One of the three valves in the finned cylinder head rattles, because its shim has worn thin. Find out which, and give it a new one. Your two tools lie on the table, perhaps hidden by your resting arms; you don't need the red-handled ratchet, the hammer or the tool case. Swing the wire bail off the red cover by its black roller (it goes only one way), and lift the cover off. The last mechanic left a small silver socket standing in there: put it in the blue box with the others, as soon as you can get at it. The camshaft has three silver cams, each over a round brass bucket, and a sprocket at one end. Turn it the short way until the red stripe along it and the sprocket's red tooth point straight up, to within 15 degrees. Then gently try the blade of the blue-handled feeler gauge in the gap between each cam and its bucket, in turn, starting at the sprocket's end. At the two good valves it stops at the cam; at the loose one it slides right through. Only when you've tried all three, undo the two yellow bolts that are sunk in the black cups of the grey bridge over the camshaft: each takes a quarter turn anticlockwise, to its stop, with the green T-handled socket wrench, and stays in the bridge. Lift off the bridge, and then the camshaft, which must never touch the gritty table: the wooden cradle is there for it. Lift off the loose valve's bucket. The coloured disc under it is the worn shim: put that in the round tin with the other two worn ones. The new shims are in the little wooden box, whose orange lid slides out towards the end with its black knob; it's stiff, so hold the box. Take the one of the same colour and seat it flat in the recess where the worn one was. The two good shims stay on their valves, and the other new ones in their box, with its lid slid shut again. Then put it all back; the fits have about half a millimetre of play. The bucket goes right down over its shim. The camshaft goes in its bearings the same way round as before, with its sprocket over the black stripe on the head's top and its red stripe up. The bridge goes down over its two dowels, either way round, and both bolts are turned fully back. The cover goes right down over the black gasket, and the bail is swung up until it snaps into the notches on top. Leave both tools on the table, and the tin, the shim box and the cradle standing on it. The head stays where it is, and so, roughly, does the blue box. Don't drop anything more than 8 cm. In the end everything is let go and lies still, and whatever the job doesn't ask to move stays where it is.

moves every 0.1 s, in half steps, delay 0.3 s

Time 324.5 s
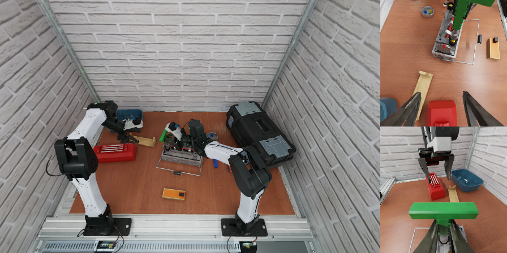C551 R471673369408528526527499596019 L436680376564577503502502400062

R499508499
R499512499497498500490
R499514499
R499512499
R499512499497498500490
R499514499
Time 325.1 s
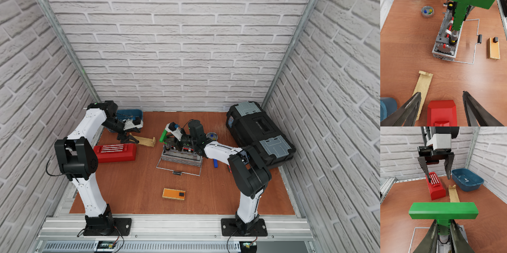C551 R471674369408529526527500596019 L436681376563577503502502400062

R499518499
R497518500
R497518500
R504516502497500503490
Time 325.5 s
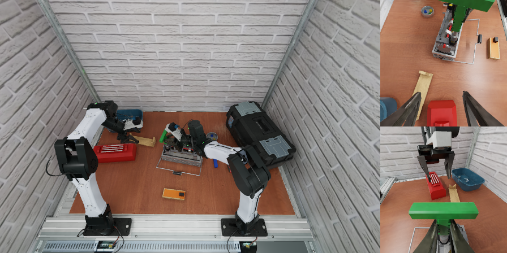C551 R470675370408529526527500596019 L436681376563577503502502400062

R510510502498502507490
R513506502499502511490
R511506498501500516490
R510506499501500513490
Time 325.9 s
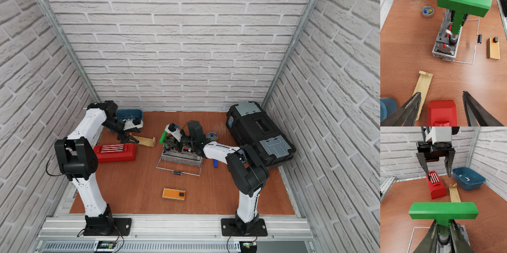C551 R470677370407529525526500597019 L436681376563577503502502400062

R507508499500500508490
R507504499498500507490
R504504499
R504504499
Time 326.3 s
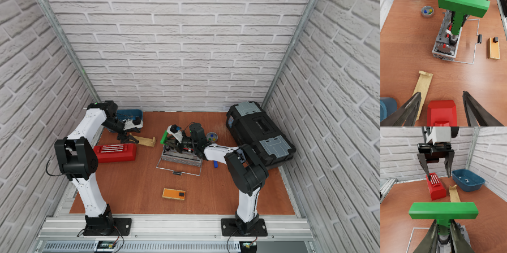C551 R471678370406524525526500596019 L436681376563577503502502400062

R504504499
R504504499
R504504499
R504504499
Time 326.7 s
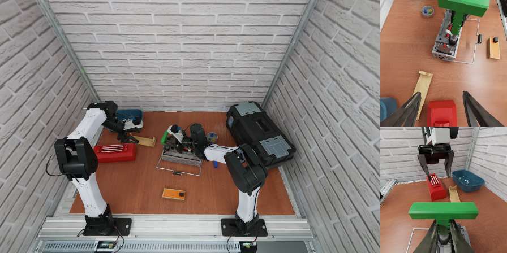C551 R471678370406523525526501596019 L436681376563577503502502400062

R503504500
R501504499
R501504499
R501504499
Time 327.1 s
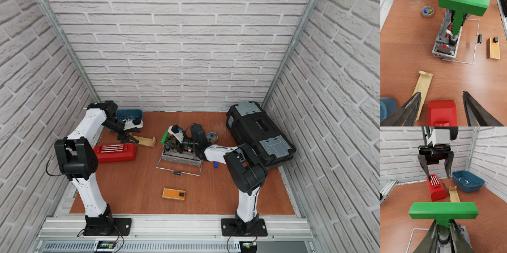C551 R471678370406522525526501596019 L436681376563577503502502400062

R501504499
hold
hold
hold
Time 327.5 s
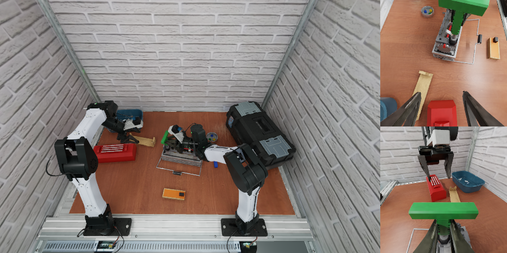C551 R471678370406521525526501596019 L436681376563577503502502400062

R501504499
hold
R497506497501506499490
R495508494506514497490
R496508496503530497490
R497508500500544497490
R499508501497554497490
R498508504496556496490
R500508506494558497490
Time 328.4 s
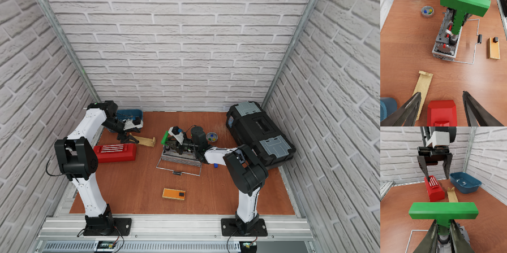C551 R472678369408519535535498594019 L436681376563577503502502400062

R500508506494558497490
R501508504496560498490
R503508506496560498490
R504508504496560498490
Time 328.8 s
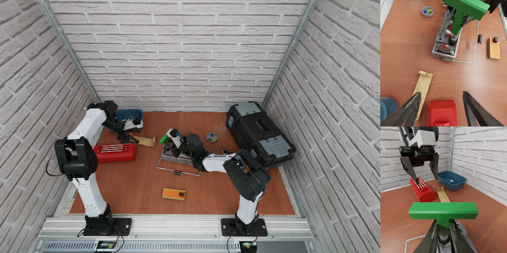C551 R472678369421520558559498581019 L436681376563577503502502400062

R504508502496558498490
R504508504496558498490
R504508504494558500490
R504508502494558500490
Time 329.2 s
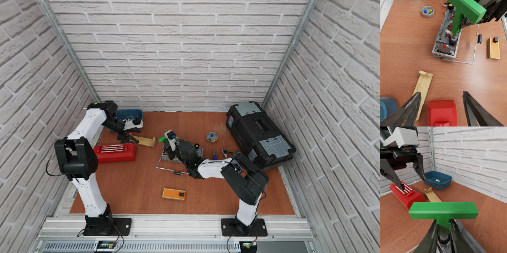C551 R472678370440520577579498562019 L436681376563577503502502400062

R504508502496558498490
R504508502496558498490
R506508500496558498490
R504508499497556500490
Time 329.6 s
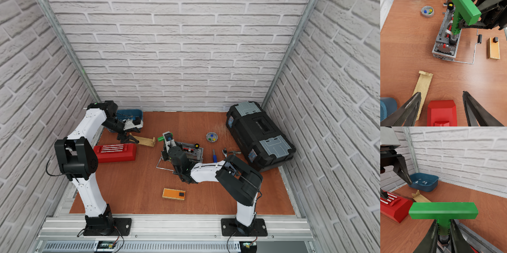C551 R473678370463520591593499538019 L436681376563577503502502400062

R504508499497556500490
R504506496499556501490
R503502494500556500490
R505502493501554501490
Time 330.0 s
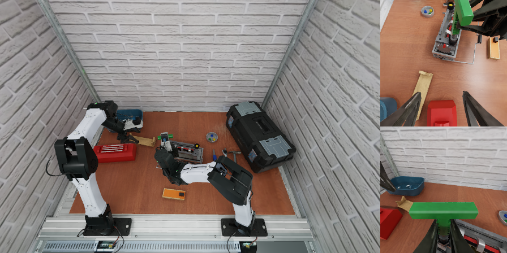C551 R473678370486520597599498514019 L436681376563577503502502400062

R505502493501554501490
R505502493503544503490
R505500493503536503490
R506500492504526507490
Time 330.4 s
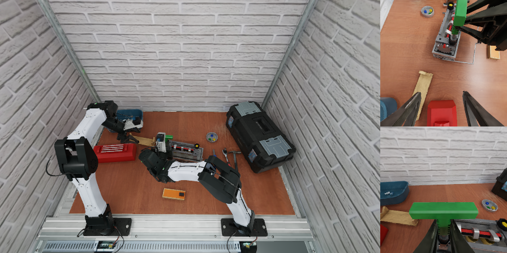C551 R473678370514520597599497486019 L436681376563577503502502400062

R505500493504520507490
R503502492504514507490
R503502492503508506490
R502502493503504503490
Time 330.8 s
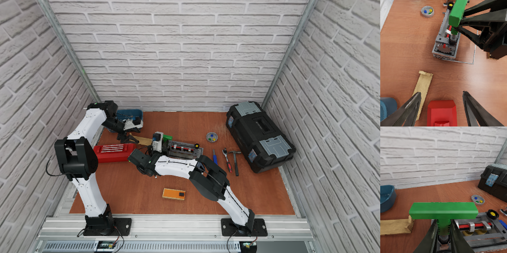C551 R473678370533520592594495468019 L436681376563577503502502400062

R499502493
R499500496501486499490
R500498497500472497490
R500496500500474497490
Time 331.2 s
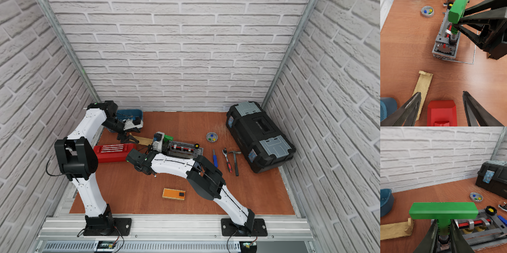C551 R474678370535520591593500464019 L436681376563577503502502400062

R491498505493478490490
R490498504497488484490
R494498503496492490490
R499498501496494493490
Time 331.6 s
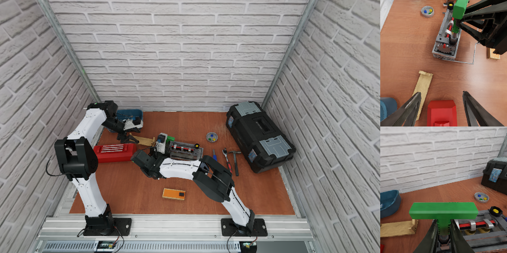C551 R475678369526519595596504472019 L436681376563577503502502400062

R500498500497496494490
hold
hold
hold
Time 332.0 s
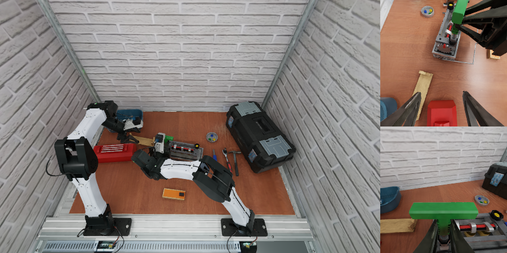C551 R474678370525518595597499475019 L436681376563577503502502400062

hold
hold
hold
hold
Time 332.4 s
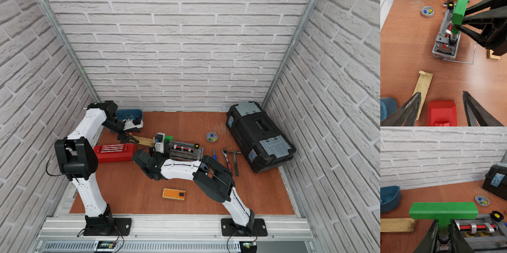C551 R474678370524519595597499476019 L436681376563577503502502400062

R501492499501500501490
R499486499504500504490
R499478499505500506490
R499470499507502507490
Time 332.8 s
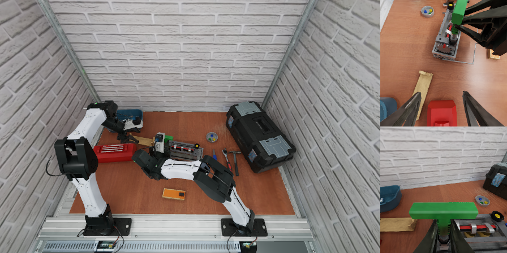C551 R474678370524519595597499476019 L436681376563577503502502400062

R500456497509502510490
R503444494511502515490
R503444494511502515490
R503444494511504512490
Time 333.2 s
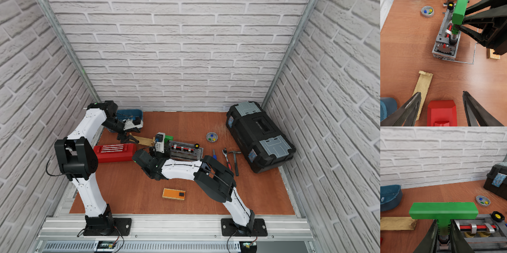C551 R474678370523520595597499477019 L436681376563577503502502400062

R500448494512506511490
R500454494511506509490
R500456494511506509490
R500456494511506509490
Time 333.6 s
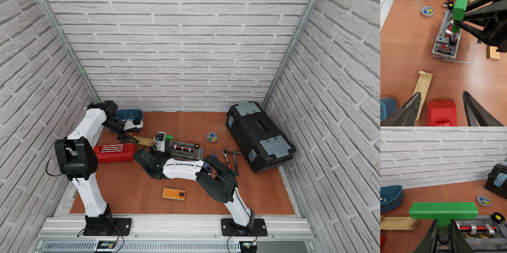C551 R474676370521521596598500478019 L436681376563577503502502400062

R500456494511506509490
R500460494511506509490
R499468499510504508490
R503482503505504506490
R504496507
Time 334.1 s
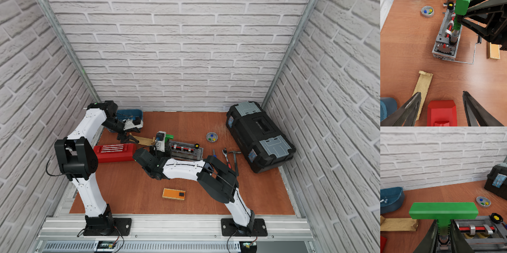C551 R474673369521519596597503478019 L436681376563577503502502400062

R504502507
R503506506
R503508506
R500508503
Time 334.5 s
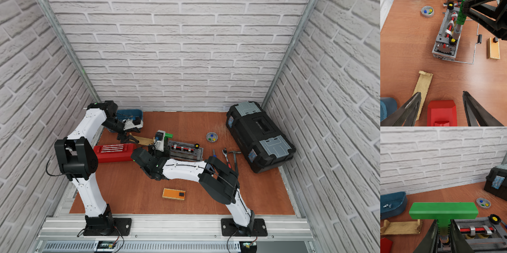C551 R474670368522517596597506477019 L436681376563577503502502400062

R500508503
R500508503
R500508503
R500506503
R499506501
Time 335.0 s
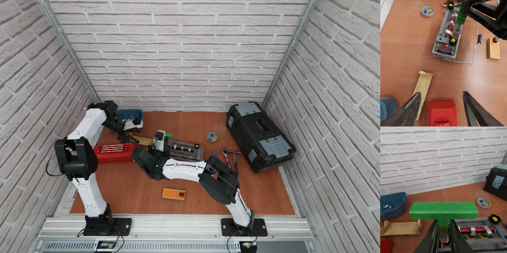C551 R474670368522517596597506477019 L436681376563577503502502400062

R497506500
R497506500
R501488499501498501490
R504470499503498506490
R514452509500494508490
R526436520495490510490
R535440539487478506490
R537458550479468500490
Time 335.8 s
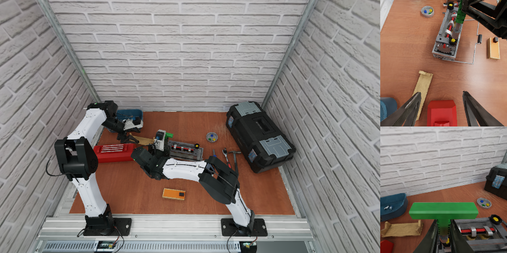C551 R474669369522516596597508477019 L436681376563577503502502400062

R531490550472458490490
R520514549470448484490
R511526536470440481490
R508522527473436482490
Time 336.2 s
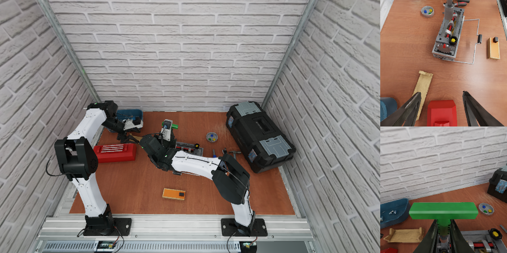C551 R482659378514523596598512483019 L436681376563577503502502400062

R505514517477432483490
R504506510481430488490
R503508500485430486490
R503510492488428489490
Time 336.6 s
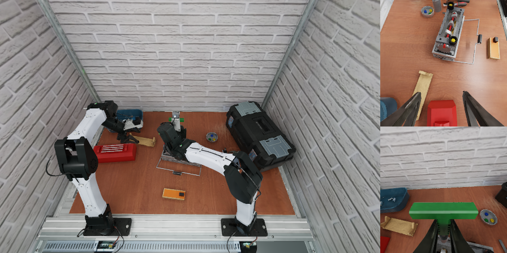C551 R487663386498535594600504501019 L436681376563577503502502400062

R500510482492426491490
R500506476496424493490
R500500467500424494490
R499492460506424497490
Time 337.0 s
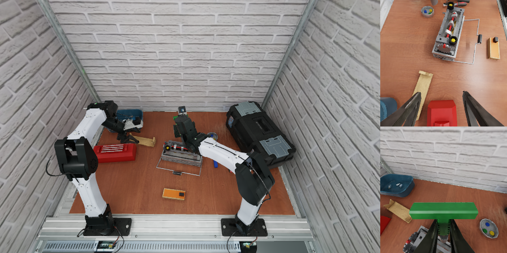C551 R494665391473545585595500530019 L436681376563577503502502400062

R501486450510424502490
R501482445514424504490
R505476439518424508490
R506470435522424510490
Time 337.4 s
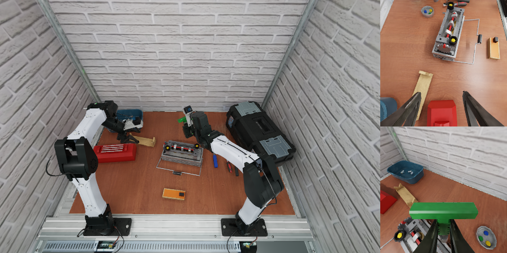C551 R499667390452548573583498555019 L436681376563577503502502400062

R508466428528426513490
R508462423530426516490
R511464417532428517490
R513464416532430520490
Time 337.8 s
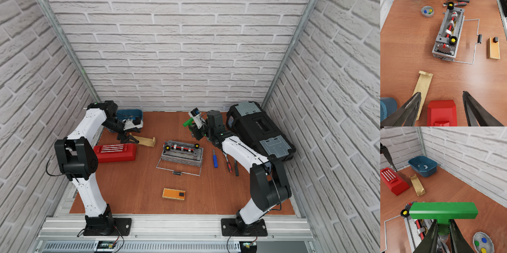C551 R505667386435545561568498573019 L436681376563577503502502400062

R510478421529436520490
R505488428523444520490
R494506443513456515490
R488516457505466512490
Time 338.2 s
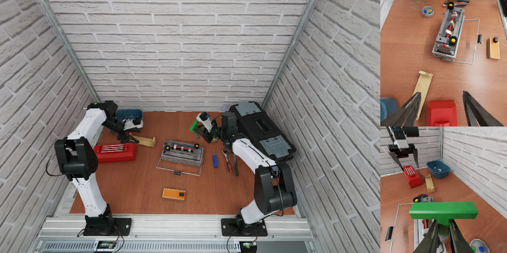C551 R511664378418534545546493589019 L436681376563577503502502400062

R486524470500474508490
R489534475495478507490
R491532478494482505490
R493528480494484505490
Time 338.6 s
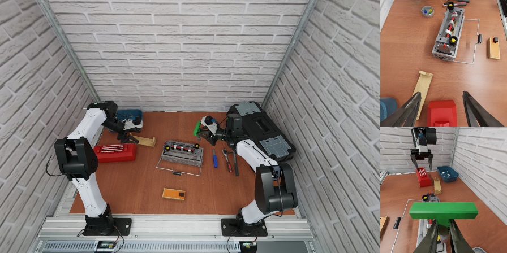C551 R512665374411529536535490593019 L436681376563577503502502400062

R491526478494486505490
R491528481491488505490
R491530481491488505490
R491530481491488505490
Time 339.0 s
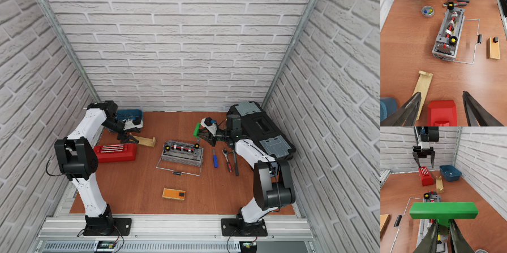C551 R512668374411529534533492594019 L436681376563577503502502400062

R493524480494488505490
R491518478495488507490
R493514477495488507490
R493514477495488507490
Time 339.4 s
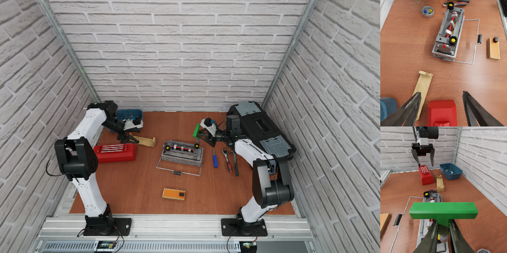C551 R512670375411531533533494594019 L436681376563577503502502400062

R493514477495488507490
R493514477495488507490
R493512480496490504490
R494506487498492504490
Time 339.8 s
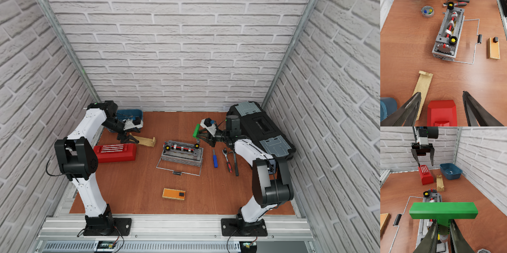C551 R512671375410530533532494594019 L436681376563577503502502400062

R496500493
R497500494
hold
hold
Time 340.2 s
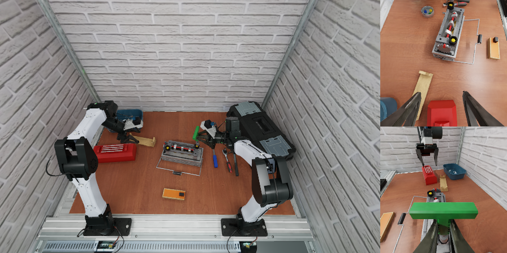C551 R511672372408528528528497596019 L436681376563577503502502400062

hold
hold
R501504501
R500508503497502497490
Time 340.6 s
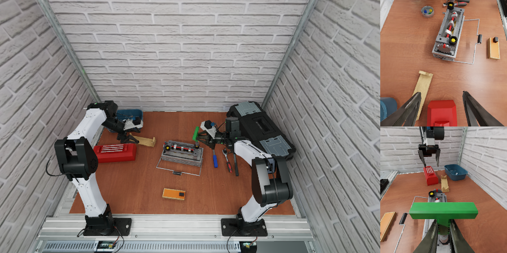C551 R511672372408528527528497596019 L436681376563577503502502400062

R501510504
R501512504
R501514504494502497490
R501514504494502497490
R503514506494502497490
R503514506494502497490
R503514506494504497490
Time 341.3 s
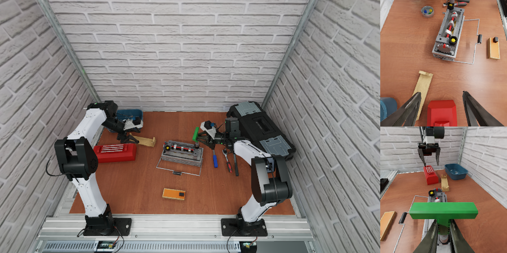C551 R511673372408528527527497596019 L436681376563577503502502400062

R503514506493504498490
R501516507493504498490
R501520507492504497490
R501518507492504497490
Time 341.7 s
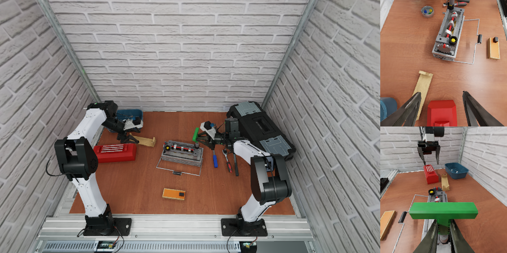C551 R511675372408529526527498596019 L436681376563577503502502400062

R500518506490504495490
R504516504493504501490
R507514505494504505490
R511514503494504511490
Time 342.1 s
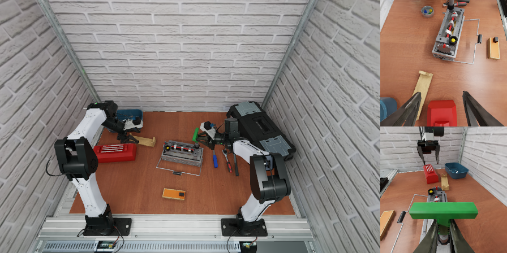C551 R511676373408529526527498596019 L436681376563577503502502400062

R513510502494504514490
R511508503494504511490
R508508503493504507490
R506508503491504502490
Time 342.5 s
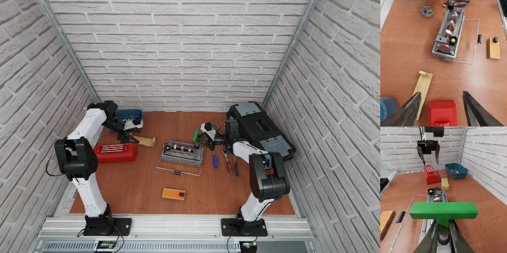C551 R511677373407526526527498596019 L436681376563577503502502400062

R506508503493504501490
R506506503493504501490
R506506503493502501490
R504506504493502501490
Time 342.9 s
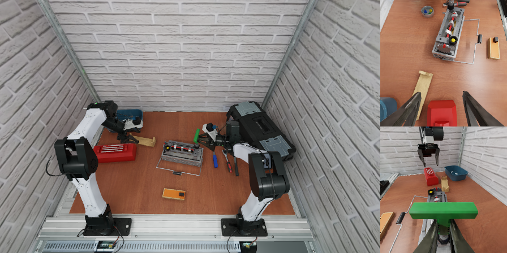C551 R512677373406523527527499596019 L436681376563577503502502400062

R503506503494502500490
R503506503494502500490
R504504502
R504504502
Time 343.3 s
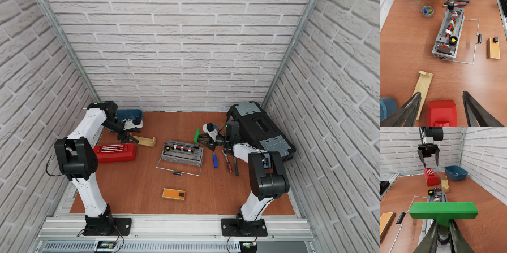C551 R512678373406522527527500596019 L436681376563577503502502400062

R503504500
R503504500
R501504501
R501504501
R503504500
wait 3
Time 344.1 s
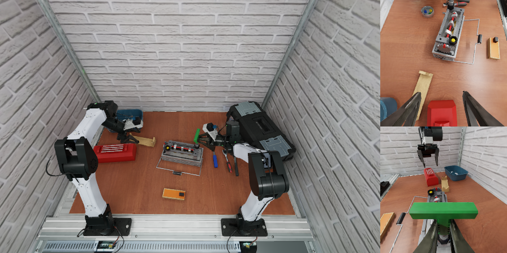C551 R512678373406522527527501596019 L436681376563577503502502400062

R500506497503506500490
R496508493508510500490
R496510493507526502490
R496508496504540499490
R497506500501550499490
R500508503499556499490
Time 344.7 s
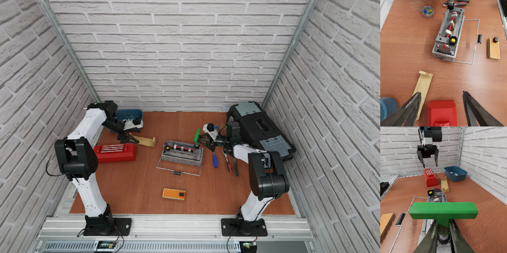C551 R512678373407520530530499595019 L436681376563577503502502400062

R501508504497558500490
R501508504497558500490
R503508503497558500490
R503508503497558500490
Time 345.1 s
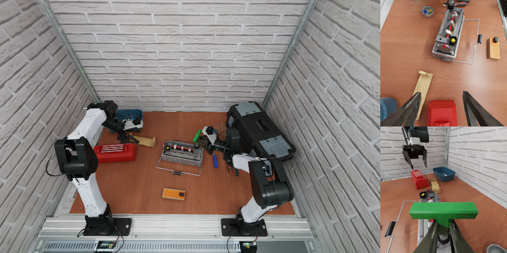C551 R512678373415520549550497587019 L436681376563577503502502400062

R504510502497560500490
R504510502497560500490
R506510500500560500490
R506510497500558500490
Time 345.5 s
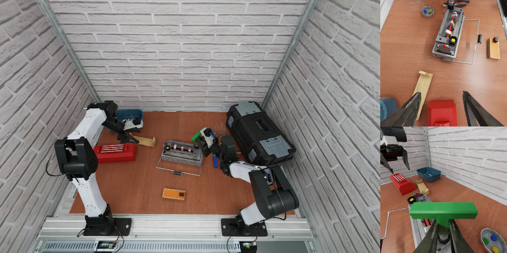C551 R513678373432521570571499570019 L436681376563577503502502400062

R506508497500558500490
R506510497500558500490
R507510496500558500490
R509510498500558500490
